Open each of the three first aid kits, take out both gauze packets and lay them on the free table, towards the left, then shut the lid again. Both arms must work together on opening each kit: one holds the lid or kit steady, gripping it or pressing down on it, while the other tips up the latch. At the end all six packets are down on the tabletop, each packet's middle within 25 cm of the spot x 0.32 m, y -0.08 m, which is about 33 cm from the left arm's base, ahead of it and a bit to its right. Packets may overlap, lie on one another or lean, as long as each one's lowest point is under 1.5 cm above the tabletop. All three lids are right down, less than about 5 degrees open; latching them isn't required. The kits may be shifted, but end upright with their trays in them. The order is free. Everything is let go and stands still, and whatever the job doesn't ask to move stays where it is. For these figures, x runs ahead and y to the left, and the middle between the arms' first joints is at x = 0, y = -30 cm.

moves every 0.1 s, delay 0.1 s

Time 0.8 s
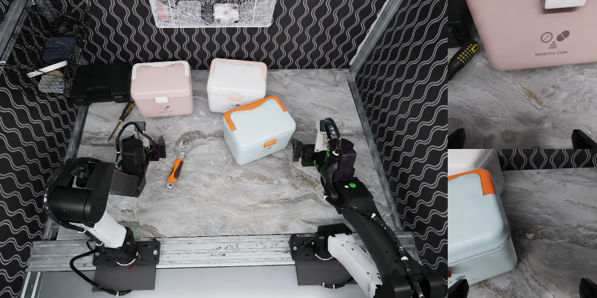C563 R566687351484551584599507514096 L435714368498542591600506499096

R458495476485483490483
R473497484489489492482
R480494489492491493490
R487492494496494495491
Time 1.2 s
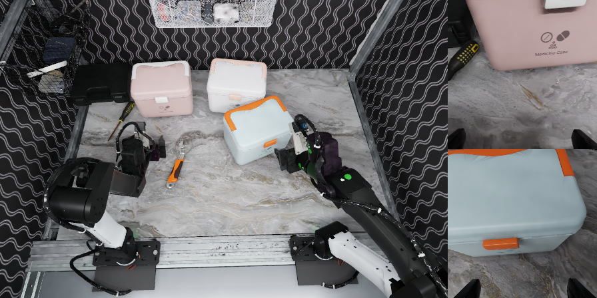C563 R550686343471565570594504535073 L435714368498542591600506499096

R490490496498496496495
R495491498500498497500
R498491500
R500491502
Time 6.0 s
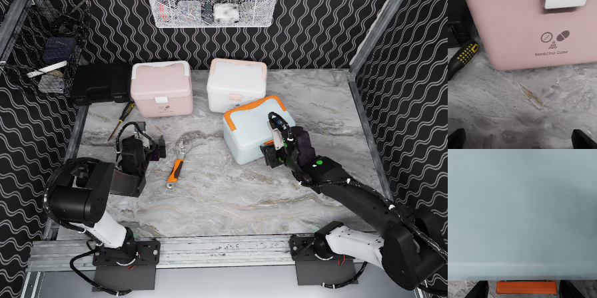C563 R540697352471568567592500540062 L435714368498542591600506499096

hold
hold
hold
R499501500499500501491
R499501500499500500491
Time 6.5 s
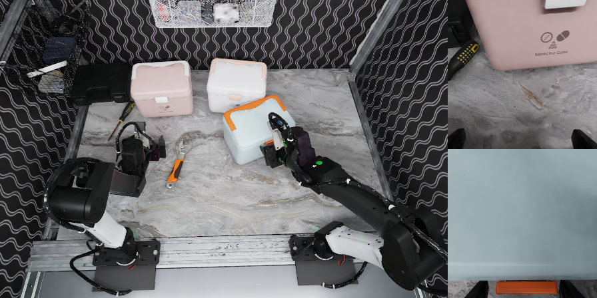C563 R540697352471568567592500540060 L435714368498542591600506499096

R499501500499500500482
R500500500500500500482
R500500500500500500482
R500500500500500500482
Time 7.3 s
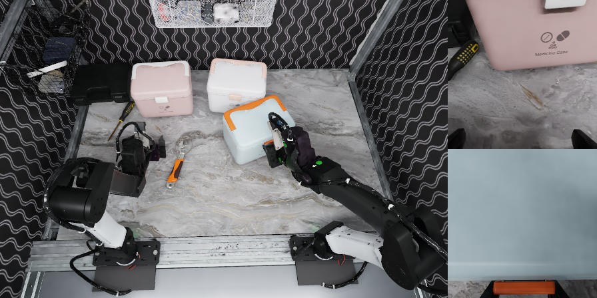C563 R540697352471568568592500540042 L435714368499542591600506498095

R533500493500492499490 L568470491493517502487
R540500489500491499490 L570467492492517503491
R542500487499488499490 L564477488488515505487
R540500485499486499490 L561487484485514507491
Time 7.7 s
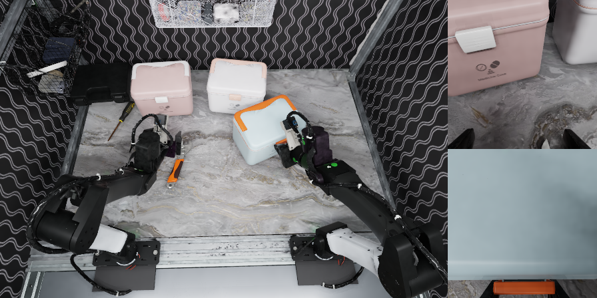C563 R552697352468567567590500543042 L458701368518542589597507478079

R536500484499483499490 L561488482485514508488
R533501483499482500490 L561484483486515507492
R526500483499482500490 L561481484487515507487
R521500484498482499490 L561483485487515508491
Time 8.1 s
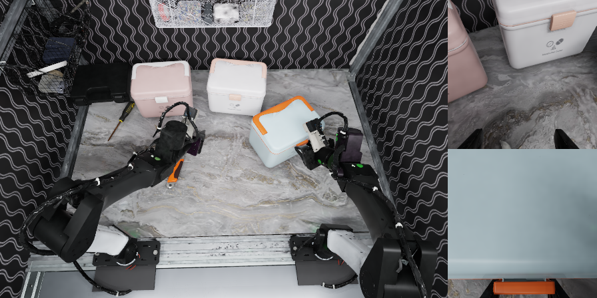C563 R568697350463566565587500549042 L482692365533550580591507458063

R509500487498485499490 L563488484486516508487
R500500489498488499490 L564489482486517509491
R494500490498491499490 L563487482486517508488
R493500492498493499490 L564485481486518508492
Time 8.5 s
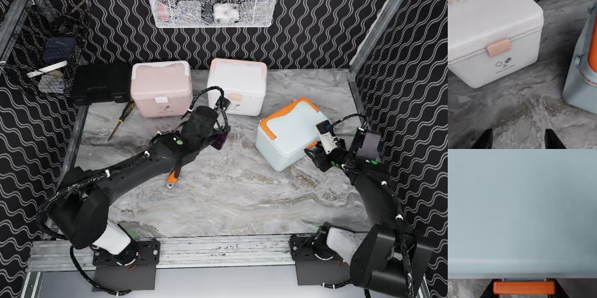C563 R574697349458566562583500555042 L505682363544557569581507442047

R494500493498494499490 L564485481487519508487
R494500493498494500490 L563487480487519509491
R495500493499494500490 L555497483488517509491
R495500493498494500490 L548507487489515509495
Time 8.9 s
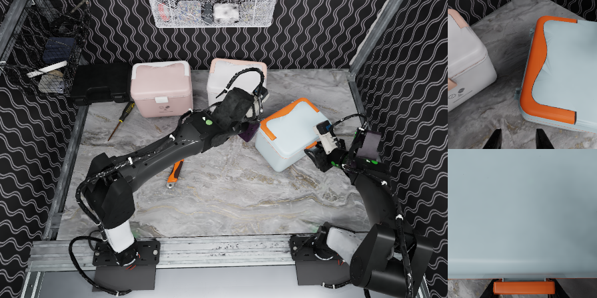C563 R574697348458566562583500556042 L530672361555563555569503428032

R494500493498494500490 L534525496491510509500
R493500493498494499490 L527536504493506508500
R494500493498494499490 L516538503495503507500
R495500493498495499490 L511532501497503505500
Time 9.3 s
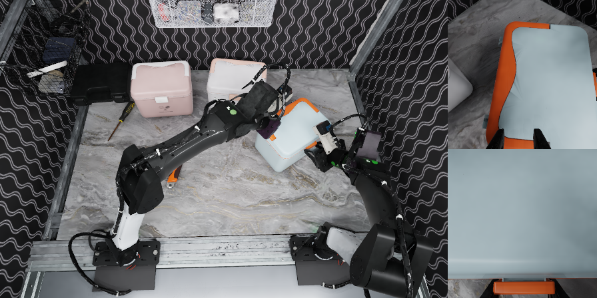C563 R574697348458566562583500556042 L542676362556569546562501422029

R495500493498495500490 L506521498499502503500
R495500493498495499490 L504516497
R495500493498495499490 L503518497
R495500494498495499490 L501519497
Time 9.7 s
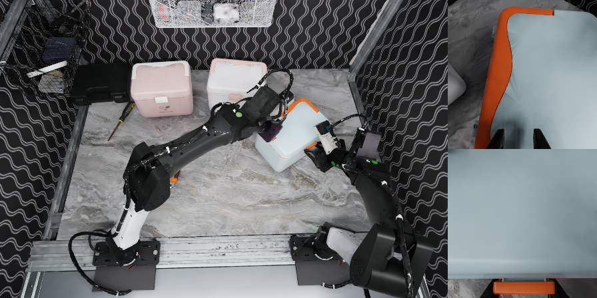C563 R574697348458566562583500556042 L544683362555571544562501421029

R495500494498495499490 L502514499
R495500493498495499490 L503512499
R495500494498495499490 L502511499
R495500493498495500490 L501514498
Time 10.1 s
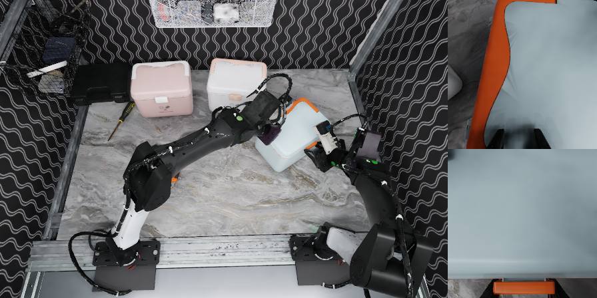C563 R574697348458566562583500556042 L544686362555571544562501421029

R495500493498495500490 L499516497
R495500493498495499490 L498519496498502503500
R495500493498495499490 L496518494497501504500
R495500494498495499490 L495519493496501505500
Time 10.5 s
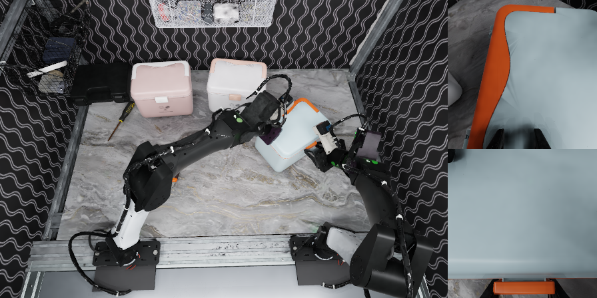C563 R574697348458566562583500556042 L546686364558567546562501421029

R495500493498495500490 L494519493496501506500
R495500493498495499490 L494519493496501506500
R495500494498495499490 L494519493496501506500
R495500493498495500490 L494519493496501506500
R495500493498495500490 L494519493496501506500
R495500493498495499490 L494519492496501506500
R494500493498495499490 L494518493496501506500
R495500493498495499490 L494518493496501506500
R495500494498495499490 L494518493496501506500
R495500494498495500490 L494518493496501506500
R495500493498495500490 L494518493496501506500
R495500493498495499490 L494518493496501506500
R495500493498495499490 L494518493496501506500
R495500493498495500490 L494518493496501505500
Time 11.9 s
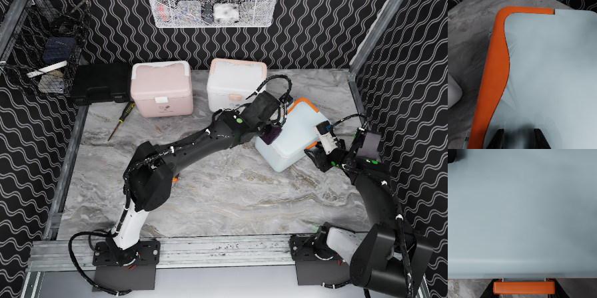C563 R574697348458566562583500556042 L546686364558567546561502421029

R495500493498495500490 L495516494496500505500
R495500493498495499490 L495516494496500505500
R494500493498495499490 L495516494496500505500
R495500493498495499490 L495516494496501505500
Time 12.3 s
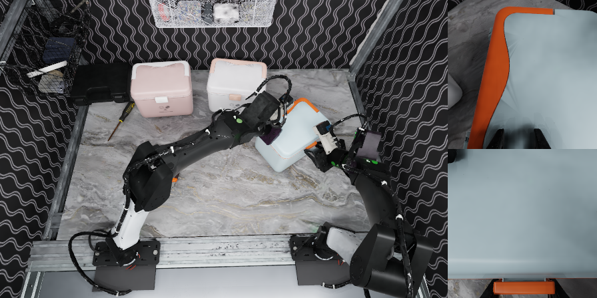C563 R574697348458566562583500556042 L546686364558567546561502421029

R495500494498495499490 L495516494496500505500
R495500494498495500490 L495516494496500505500
R495500493498495499490 L495516494496500505500
R495500493498495499490 L495516494496500505500
R495500493498495499490 L495516494496500505500
R498498496493498496490 L495516494496500505500
R501497499488500492490 L495516494496500505500
R501497498483500489490 L495516494496500505500
R502496497482501488490 L495516494496500505500
R503495495482501489490 L495516494496500505500
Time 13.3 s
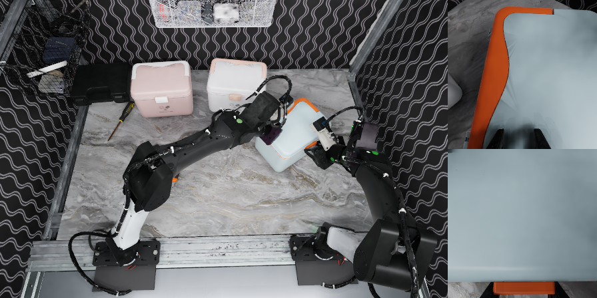C563 R574697348463576553582500557042 L546686364558567546561502421029

R503493495483501489490 L495516494496500505500
R502492495488501492490 L495516494496500505500
R502490494493501495490 L495516494496500505500
R502489495501501501490 L494516494496500505500
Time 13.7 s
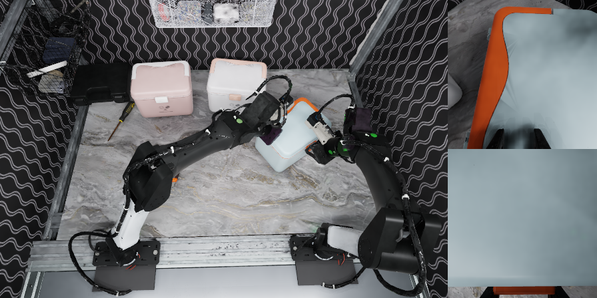C563 R575697348472587541582500557042 L546686364558567546561502421029

R501489496507501505490 L494516495496500505500
R500489496513500509490 L495516495496500505500
R499489496518500512490 L494516494496500505500
R498491498520499513490 L494516495496500505500
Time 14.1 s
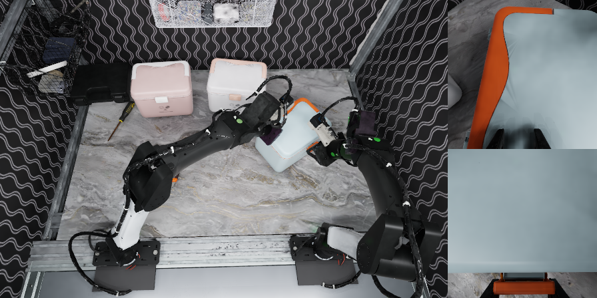C563 R575695346468583546583500556042 L546686364558567546561502421029

R498493499521499514490 L494516495496500505500
R498494500521498514490 L494516495496500505500
R498495500521498514490 L494516496496500505500
R498496500521498514490 L494516496496500505500
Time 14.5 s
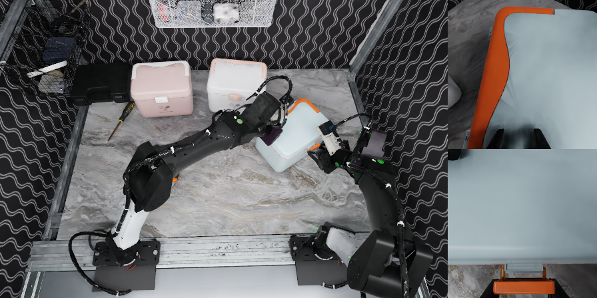C563 R576695346458567562583500556042 L546686363558567546561502421029

R498496500521498514490 L494516496496500505500
R498496500521498514490 L494516496496500505500
R498496500521498514490 L493516496496500505500
R498496500515498510490 L493516496496500505500
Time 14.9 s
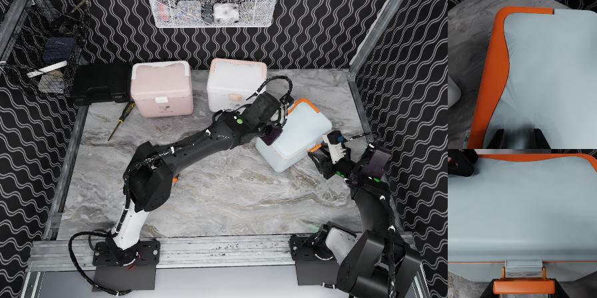C563 R576695345450546573583500556042 L546686363558567546561502421029

R498495500509498506490 L493516496496500505500
R498495501504498503516 L493516496496500505500
R498495500502499502516 L493516496496500505500
R498495500502499502512 L493516496496500505500
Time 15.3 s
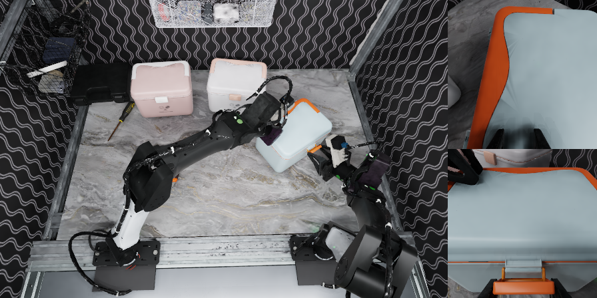C563 R576695346448536577583500556051 L546686363559567546561502420029

R498497499 L493516496496500505500
R497498498 L493516496496500505500
R497499498500499503500 L493516496496500505500
R498488496493499499500 L493516496496500505500
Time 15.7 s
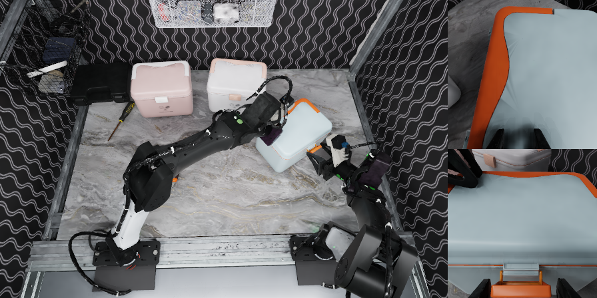C563 R576694346448535578583498556057 L546686363559567546561502420029

R499478494487499495500 L493516496496500505500
R500469495483500491492 L493516496496500505500
R497473494479500490492 L493516496496500505500
R493492493476501492484 L493516496496500505500
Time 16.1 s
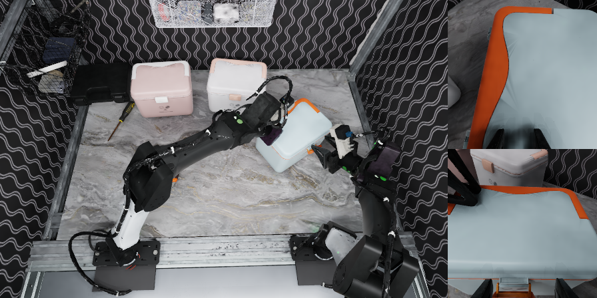C563 R577684348450543576582495557052 L546686363559567546561502420029

R492505493475502493488 L493516496496500505500
R494521495480503496488 L493516496496500505500
R496527497486503498493 L493516496496500505500
R500529496491503499500 L493516496496500505500
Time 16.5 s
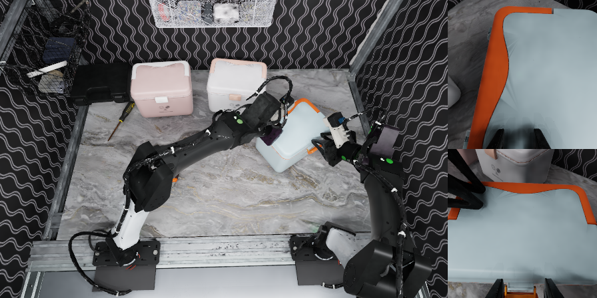C563 R574682349454558567581497559034 L546686363559567546561502420029

R500530496494503501500 L493516496496500505500
R502526495497502501500 L493516496496500505500
R503522495 L493516496496500505500
R505519495 L493516496496500505500
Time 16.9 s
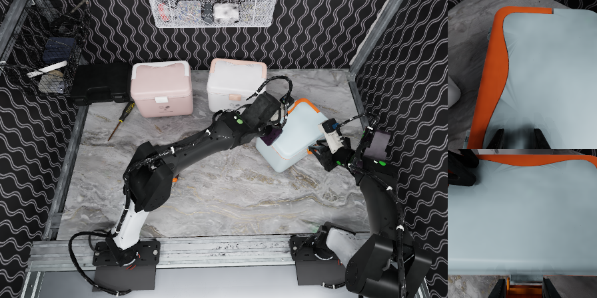C563 R574691347455562564582500558032 L546686363559567546561502420029

R505519494 L493516496496500505500
R503513495 L494502496497501504500
R501506498 L494488495498503503500
R499499500500499501512 L494476494499504502500
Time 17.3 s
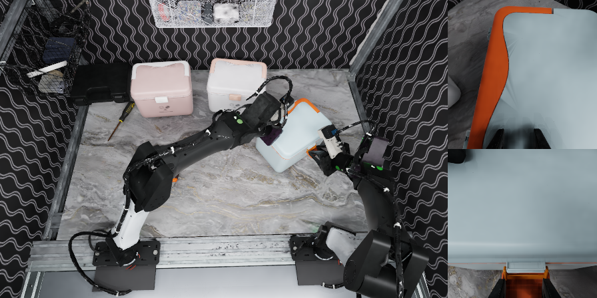C563 R576696346456563564583500557032 L546686363558567546560502420029

R497495501500499501512 L495463494500505500500
R497495501499500501517 L491460486503504496500
R497494502499500501510 L488457479506503491500
R498494502499500501505 L483457470509502487500
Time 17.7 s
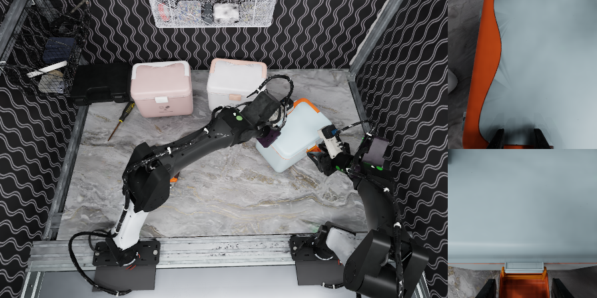C563 R576696346456562565582499557051 L542686358555574539557502418029

R498494502 L484454465512502484500
R498495501 L489451467514501480495
R498496500 L493443472516499477495
R499496500 L498439482516498476500
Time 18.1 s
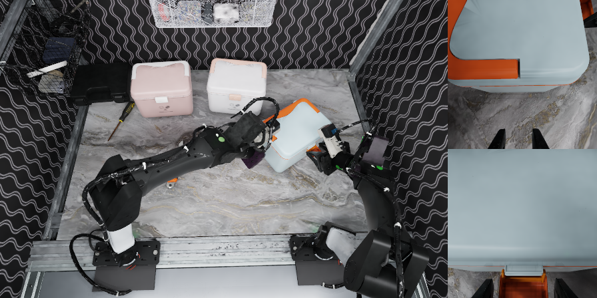C563 R576695346456562565582499557053 L531689341555575536553501415026

R499496500 L502439490516497476500
R499496500 L506443498514496478500
R499497500 L506448500512496480500
R499497500 L508450504511496481500
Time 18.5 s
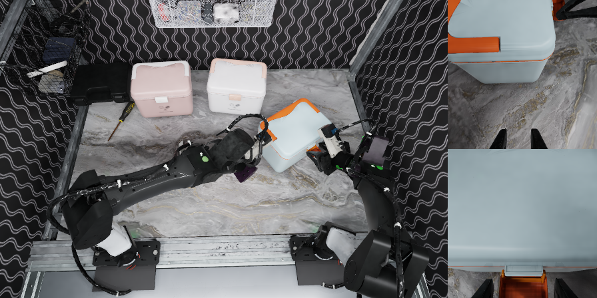C563 R576695346456562565582499557053 L527686332560569540553503415025

R499497500 L509451506511497482500
R499497500 L511451509510497483500
R499497500 L512452510510497483500
R499498500 L512452510509497484500
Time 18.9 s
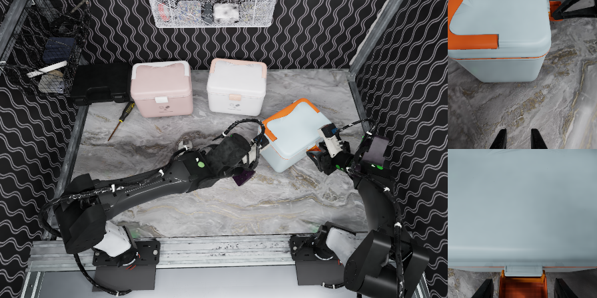C563 R576694346456562565582499557053 L526685331562567541554503416025

L512453510509498484500
L512452510509498484500
L512453510509498484500
L512453510509498484500
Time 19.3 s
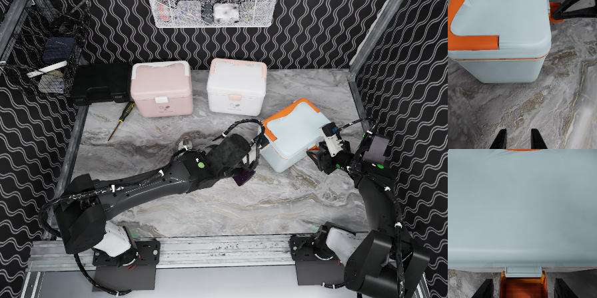C563 R575694346456562564582500557053 L526685331562567542554503416025

L511453510509498485500
L511453510509498485500
L511453510509498485500
L511453510509498485500
L511453510509498485500
L511453510509498485500
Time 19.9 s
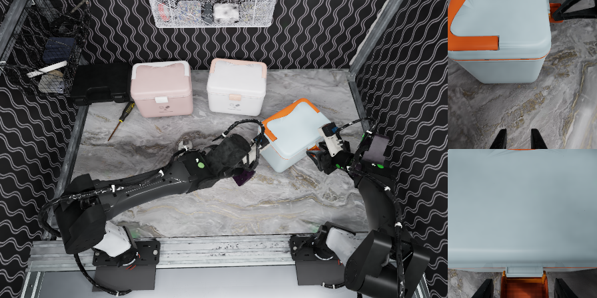C563 R575694346456563564582501557053 L526685331562566542554503416025

L511456509508498486500
L511465508506498488500
L510476507504499491500
L508483506503499494500
